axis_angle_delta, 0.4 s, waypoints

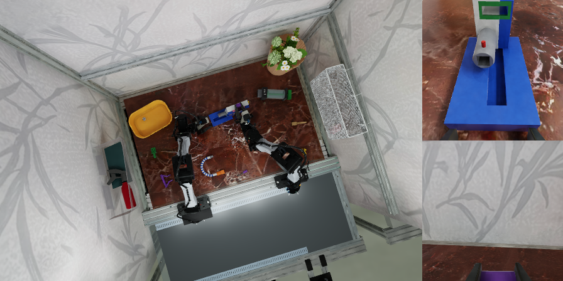R 489 -94 171, 99 8 10, 9 -100 -2, 28. L 466 83 17, 12 -92 -37, -99 -13 0, 58. Camera 285 116 1378, 5 -1 -100, -27 -96 0

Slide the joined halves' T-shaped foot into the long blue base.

right position: 0.0 0.5 -0.1; rotation: 0.42 0.18 0.89 1.7; gripper: 1.6
left position: -0.1 -0.1 0.0; rotation: 0.01 -0.75 -0.66 0.1; gripper: 5.8
